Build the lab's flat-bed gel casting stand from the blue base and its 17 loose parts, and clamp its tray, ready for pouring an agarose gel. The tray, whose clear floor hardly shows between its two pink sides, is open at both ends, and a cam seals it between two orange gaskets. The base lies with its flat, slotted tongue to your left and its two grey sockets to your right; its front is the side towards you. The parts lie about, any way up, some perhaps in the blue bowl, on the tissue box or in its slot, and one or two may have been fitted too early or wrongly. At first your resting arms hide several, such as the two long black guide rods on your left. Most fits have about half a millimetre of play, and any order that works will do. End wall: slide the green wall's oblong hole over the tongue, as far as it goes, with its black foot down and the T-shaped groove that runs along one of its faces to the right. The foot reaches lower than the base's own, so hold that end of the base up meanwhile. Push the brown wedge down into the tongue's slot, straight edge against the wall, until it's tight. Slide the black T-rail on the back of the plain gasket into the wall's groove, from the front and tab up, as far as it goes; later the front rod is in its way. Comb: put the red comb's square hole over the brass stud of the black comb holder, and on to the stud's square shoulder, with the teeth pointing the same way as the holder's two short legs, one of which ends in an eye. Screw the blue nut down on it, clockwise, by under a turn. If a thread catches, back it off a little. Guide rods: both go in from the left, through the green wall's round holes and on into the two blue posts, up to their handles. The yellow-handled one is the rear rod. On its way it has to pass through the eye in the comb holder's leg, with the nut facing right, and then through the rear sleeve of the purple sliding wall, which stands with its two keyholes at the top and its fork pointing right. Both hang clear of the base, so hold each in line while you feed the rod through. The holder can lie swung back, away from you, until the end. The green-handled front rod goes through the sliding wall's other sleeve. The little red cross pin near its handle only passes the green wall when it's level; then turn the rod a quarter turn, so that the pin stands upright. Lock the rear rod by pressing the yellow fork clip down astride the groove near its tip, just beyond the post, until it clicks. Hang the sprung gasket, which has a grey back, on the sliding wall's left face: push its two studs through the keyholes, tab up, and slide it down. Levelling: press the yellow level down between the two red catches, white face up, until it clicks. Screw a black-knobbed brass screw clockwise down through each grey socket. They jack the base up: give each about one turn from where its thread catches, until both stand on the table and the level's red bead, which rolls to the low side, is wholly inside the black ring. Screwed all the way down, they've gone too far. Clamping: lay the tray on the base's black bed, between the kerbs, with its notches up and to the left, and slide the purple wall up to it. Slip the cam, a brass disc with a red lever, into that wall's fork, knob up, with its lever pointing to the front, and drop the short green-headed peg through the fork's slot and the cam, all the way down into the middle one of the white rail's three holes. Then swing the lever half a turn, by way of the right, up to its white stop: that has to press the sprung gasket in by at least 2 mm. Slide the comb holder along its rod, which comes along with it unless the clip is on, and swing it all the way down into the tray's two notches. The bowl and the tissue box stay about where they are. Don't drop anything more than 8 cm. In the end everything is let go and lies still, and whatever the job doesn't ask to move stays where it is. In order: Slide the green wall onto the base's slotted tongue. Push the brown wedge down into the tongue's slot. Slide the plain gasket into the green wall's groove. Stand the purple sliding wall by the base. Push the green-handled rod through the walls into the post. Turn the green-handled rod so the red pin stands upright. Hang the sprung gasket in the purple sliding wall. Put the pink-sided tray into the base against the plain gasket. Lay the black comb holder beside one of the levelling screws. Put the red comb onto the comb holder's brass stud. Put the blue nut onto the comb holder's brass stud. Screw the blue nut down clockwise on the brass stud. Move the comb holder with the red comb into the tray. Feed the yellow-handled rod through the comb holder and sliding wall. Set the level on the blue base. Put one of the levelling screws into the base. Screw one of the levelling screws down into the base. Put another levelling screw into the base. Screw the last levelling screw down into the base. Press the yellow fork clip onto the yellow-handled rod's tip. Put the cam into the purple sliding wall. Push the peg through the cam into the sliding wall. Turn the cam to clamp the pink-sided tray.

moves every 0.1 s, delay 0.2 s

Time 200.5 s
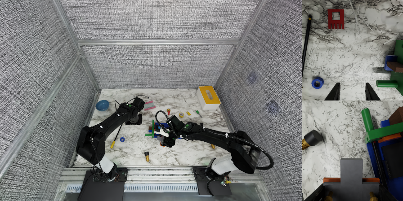C550 R516699338441580511533511594068 L473693360500597525600500500033

R494456564513511544500 L515489506505501493500
R505463556514508540500 L529479512510501487500
R511471541513506530500 L554466518519503474500
R513477530512504523500 L574456521526505464500
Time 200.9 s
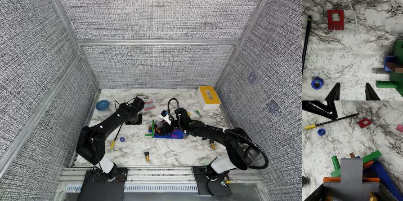C550 R515693358419551528544522587068 L474692361502596528600498500033

R509479517510502514500 L584449514529508456494
R506481510507502508500 L586447507528511453494
R503482508506501504500 L577456500523512458500
R502484507505501503500 L568461496519512464500
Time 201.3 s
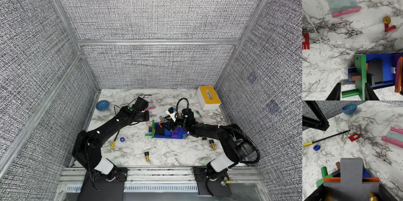C550 R519692364414537534545525586068 L496682365535580549593466489028

R502485507505501503500 L546477495512508476500
R502485507505501503500 L528491495506505487500
R502485507505501503500 L515494497503503492500
R502485507506501502500 L508497497501502495500
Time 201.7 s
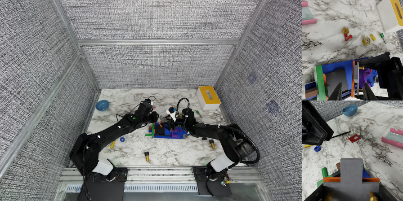C550 R519692363413537534544526586068 L511677364556563554582448476028

R501485507506501502500 L506500496500502496500
R500486505505501502500 L505502496500502497500
R500489504504501502500 L505502496500502497500
R500493504503501501500 L504502496500502498500
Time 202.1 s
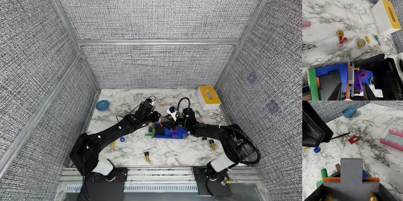C550 R520690364413535535545525586068 L512676364557561555581446475028

R500497503 L504502496
R500499502 L503500497
L502499498
hold
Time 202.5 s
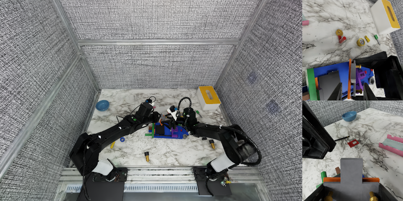C550 R520688365413533536544523587068 L513677364559560554580445474028

hold
hold
hold
hold
hold
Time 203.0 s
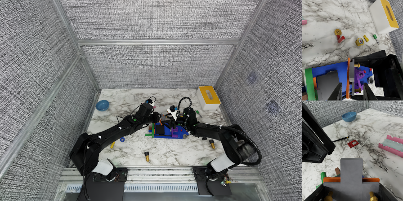C550 R520688365413533536545523587068 L513677364559560554579445474028

hold
L505504506500501499500
L511510513499501498500
L514514515
L516515515
L512505512
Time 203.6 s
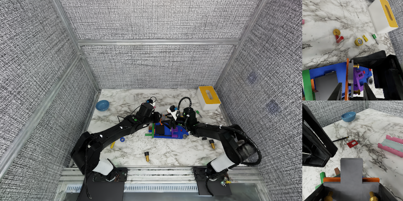C550 R520688365413533537545522586068 L515681365560561552579445474028

L509497511502500498500
L507493509
L506493507
L505493506
